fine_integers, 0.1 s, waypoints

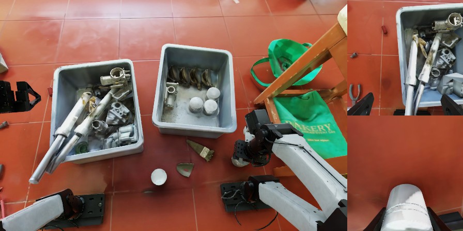R 123 -309 40, -10 0 -100, -33 -94 3, 56. L 272 357 310, 43 -1 -90, 3 -100 2, 95. Camera 40 -2 719, 38 -7 -92, -8 -100 5
12315,-30855,4006,30781,-5176,-1517,5591,27176,35682,31016,30505,524,6900,9460

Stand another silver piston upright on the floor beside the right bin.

13043,-30739,3915,30921,-5362,-947,1647,27169,35676,31022,30501,525,6901,9460
